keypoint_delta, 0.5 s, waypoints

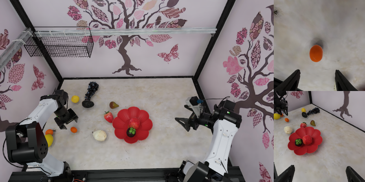R 224 613 367, -70 44 57, 64 2 77, 92. L -400 795 398, 0 100 0, 72 0 69, 60. Camera 888, 0 77 64, 100 0 0

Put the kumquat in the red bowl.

R500500500497500497503500503 L496568498495500496503499500
